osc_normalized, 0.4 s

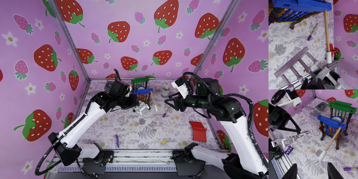R 204 -127 404, 46 70 -54, 73 -65 -23, 45. L 242 43 307, 31 -66 -68, -7 -73 68, 14. Camera -124 55 882, 64 0 -77, 0 -100 -1

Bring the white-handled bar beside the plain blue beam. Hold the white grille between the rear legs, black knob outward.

[-0.030, 0.038, 0.082, -0.182, -0.268, 0.279, 0.05, 0.001, -0.001, -0.004, -0.002, 0.004, -0.002, 1.00]
